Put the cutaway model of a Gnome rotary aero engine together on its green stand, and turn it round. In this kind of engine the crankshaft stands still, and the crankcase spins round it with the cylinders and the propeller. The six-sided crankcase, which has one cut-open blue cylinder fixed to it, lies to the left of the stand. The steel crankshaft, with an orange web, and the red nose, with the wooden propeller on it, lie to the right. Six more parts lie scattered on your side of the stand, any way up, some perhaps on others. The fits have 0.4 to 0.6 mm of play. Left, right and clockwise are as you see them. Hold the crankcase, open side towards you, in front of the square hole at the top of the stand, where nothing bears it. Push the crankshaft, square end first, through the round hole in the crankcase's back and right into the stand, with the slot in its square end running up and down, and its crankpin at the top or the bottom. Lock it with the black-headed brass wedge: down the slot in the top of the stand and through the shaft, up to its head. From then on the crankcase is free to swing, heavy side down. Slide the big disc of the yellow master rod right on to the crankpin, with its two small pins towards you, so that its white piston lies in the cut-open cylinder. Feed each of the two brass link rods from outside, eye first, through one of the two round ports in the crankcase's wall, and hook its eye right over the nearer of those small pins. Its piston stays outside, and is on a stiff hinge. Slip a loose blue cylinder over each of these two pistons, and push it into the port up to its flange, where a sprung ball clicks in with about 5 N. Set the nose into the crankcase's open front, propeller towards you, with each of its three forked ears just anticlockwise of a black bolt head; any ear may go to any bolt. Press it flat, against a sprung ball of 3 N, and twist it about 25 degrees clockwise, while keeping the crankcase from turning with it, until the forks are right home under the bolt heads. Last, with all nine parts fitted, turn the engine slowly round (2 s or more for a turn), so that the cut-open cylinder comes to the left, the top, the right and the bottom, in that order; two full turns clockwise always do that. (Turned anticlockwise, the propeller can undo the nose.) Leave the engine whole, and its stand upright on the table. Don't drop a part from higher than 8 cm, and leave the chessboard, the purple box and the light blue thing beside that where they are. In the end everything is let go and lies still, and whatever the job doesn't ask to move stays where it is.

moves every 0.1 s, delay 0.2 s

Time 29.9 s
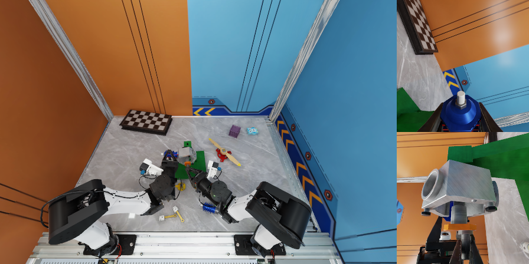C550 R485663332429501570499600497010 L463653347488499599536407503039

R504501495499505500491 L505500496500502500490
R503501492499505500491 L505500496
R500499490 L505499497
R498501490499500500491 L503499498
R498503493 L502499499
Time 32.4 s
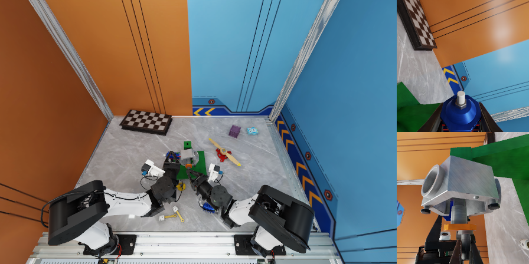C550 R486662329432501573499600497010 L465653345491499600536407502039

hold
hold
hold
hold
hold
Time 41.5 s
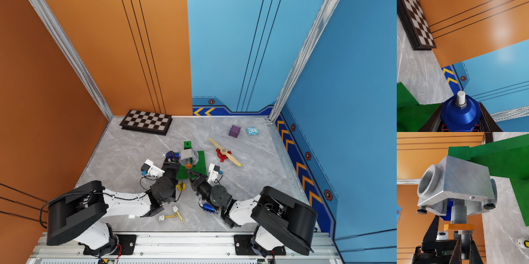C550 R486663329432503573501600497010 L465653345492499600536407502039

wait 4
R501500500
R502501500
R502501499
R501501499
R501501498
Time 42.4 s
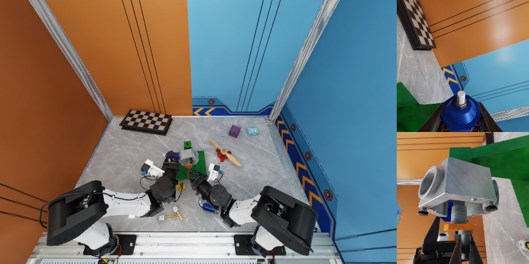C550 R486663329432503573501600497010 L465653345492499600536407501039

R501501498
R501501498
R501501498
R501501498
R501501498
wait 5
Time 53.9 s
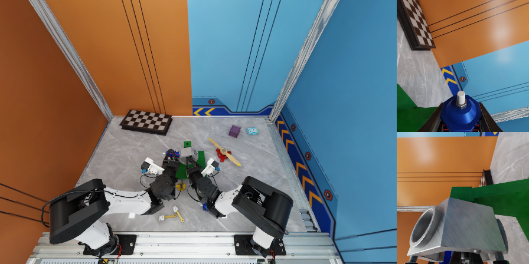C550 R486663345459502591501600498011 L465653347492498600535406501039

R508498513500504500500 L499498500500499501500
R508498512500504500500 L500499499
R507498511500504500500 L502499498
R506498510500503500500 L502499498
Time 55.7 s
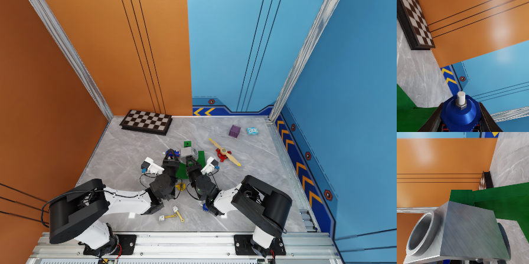C550 R486663346460503592502600498011 L465653348493498600535406501039

hold
R499500500500499500516 L500499501500499499490
R499500500500500500516
R499500499500499500511
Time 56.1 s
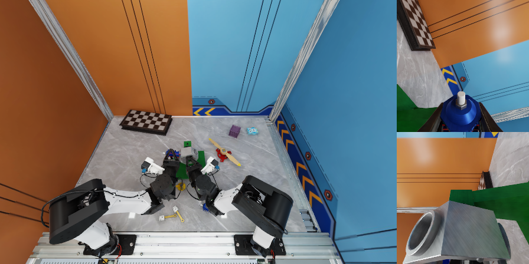C550 R486663346460504592503600497013 L465653348492498600536407501039

R501505498
R501505498
R502505498499501500500
R505504498499503500500
R508504498500505500500
R509504486499505500500
R510504477499505500500
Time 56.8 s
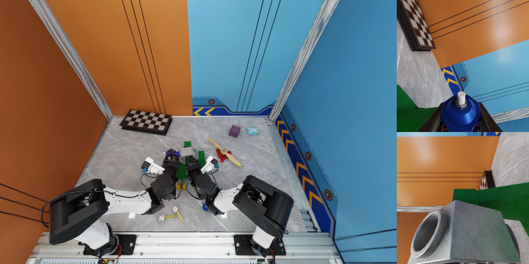C550 R485661347459503591502600498025 L465653347492498600536407502039

R510504474499504500500
R504502475
R501500479500500501500
R500499481
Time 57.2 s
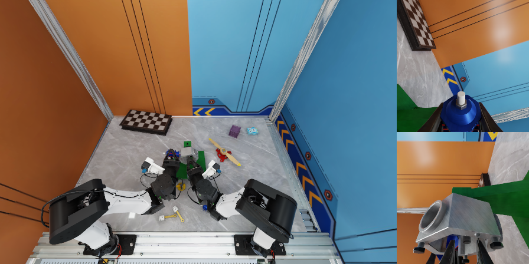C550 R487663341462504593503600497026 L465653347492499600535407502039

R500498484501499502500
R499498486501498502500
R499499486
R498498486
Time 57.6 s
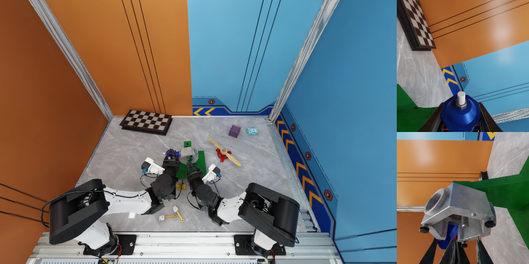C550 R487663337462504592504600497026 L465653347492499600535406502039

R498496485501498502500
R499496488
R500496491
R500498494
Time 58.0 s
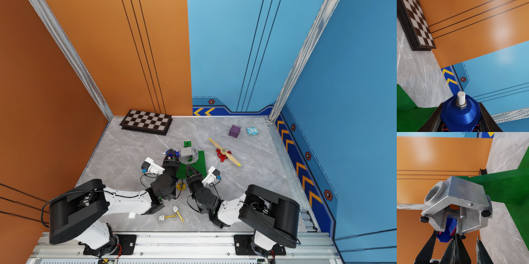C550 R487663334460504592504600497026 L465653347492499600535406502039

R500499494
R500499494
R499499494
R499499495
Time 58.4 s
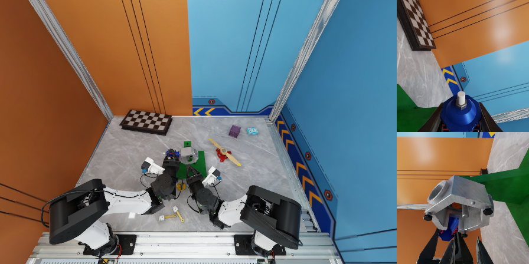C550 R487663334461504592504600497026 L465653347492499600535406502039

R500498497
R501498499
hold
hold
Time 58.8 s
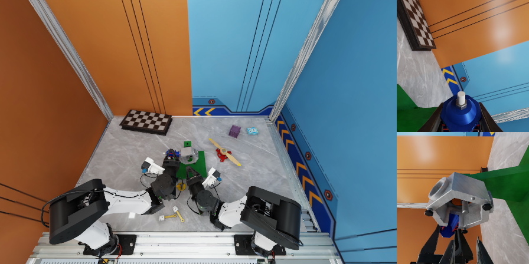C550 R487663332460503592503600498026 L465653347492499600535406502039

hold
hold
hold
R501502500500499496516
R503503500500499493516
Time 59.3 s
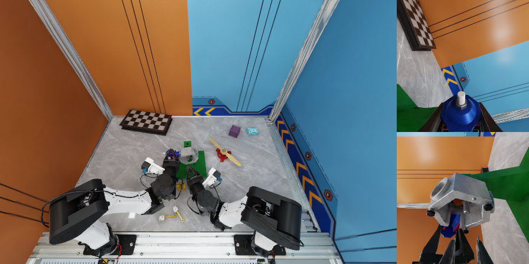C550 R487662332460503592503600498026 L465653347492499600535406502039

R504506498500497485509
R505511497501495478500
R504515495501494472500
R504520495500493469500
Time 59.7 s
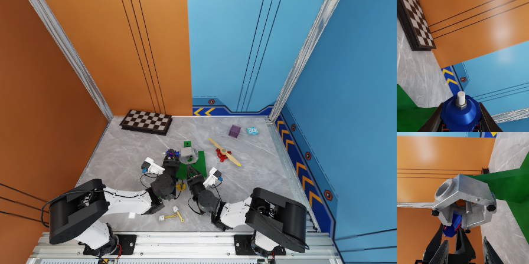C550 R488661332459503591506600499042 L465653347492499600535407502039

R503521494500492468500
R504523494500491467500
R505524494500490467500
R505525493499489467500
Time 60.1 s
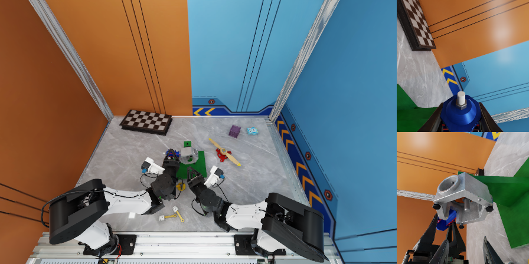C550 R489662330456511589528596502042 L465653347492499600535407502039

R505525493499489467500
R505525492499488467500
R505525492499488467500
R506523492499487468500
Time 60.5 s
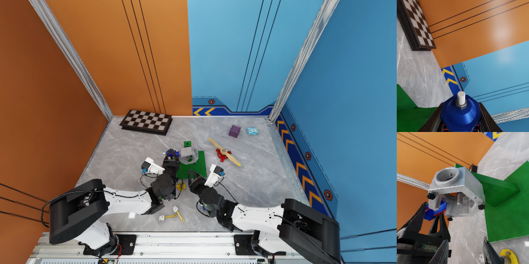C550 R491665328453521586551586507042 L465653347492499600535407502039

R505520492499487470500
R504517493499486471500
R503515493499485472500
R503514493498485472500
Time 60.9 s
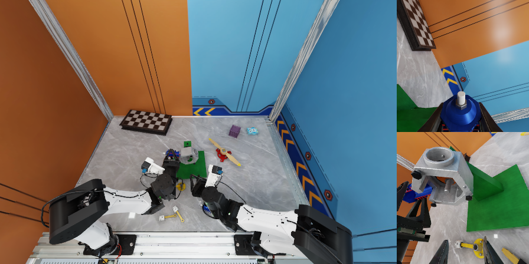C550 R494670325452534580571569513042 L465653347492499600536407502039

R504514492498484473500
R504514491498484473500
R506514491498483474500
R506513491497482475500
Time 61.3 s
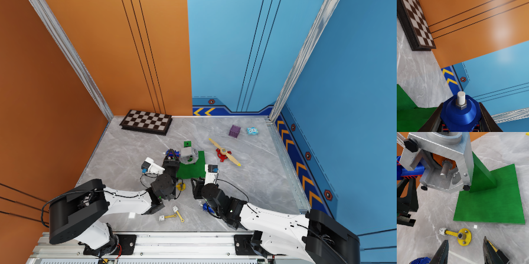C550 R495673323451546574583550523042 L465653347492499600536407502039

R506513491497481476500
R505512490497481477500
R505512489496480477500
R506511489496479478500
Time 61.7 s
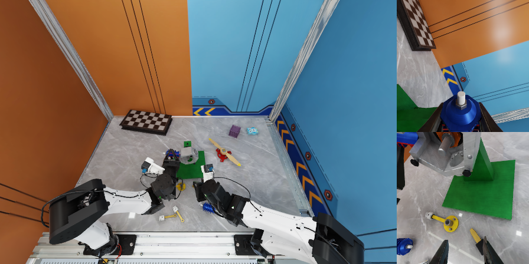C550 R497677321453559566588531535042 L465653347492499600536407502039

R506510489495479479500
R506512488495478479500
R506513487494477480500
R507515487493477481500
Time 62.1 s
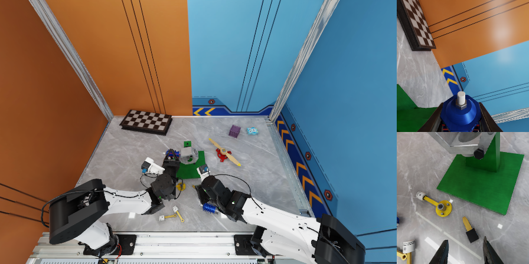C550 R499679319455569556585515550042 L465653347492499600536407502039

R507515487492477482500
R506513487492479485500
R505510488493481487500
R504509489493482489500
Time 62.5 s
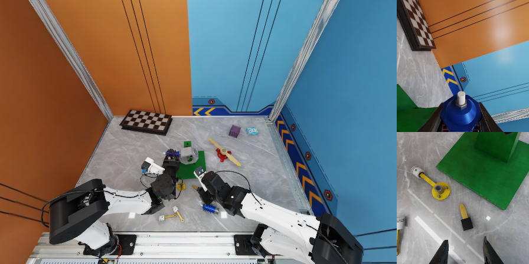C550 R501683317458579545576503565042 L465653347492499600536407502039

R504508490493483490500
R504508490493483491500
R503506491494486493500
R501504493495490496500
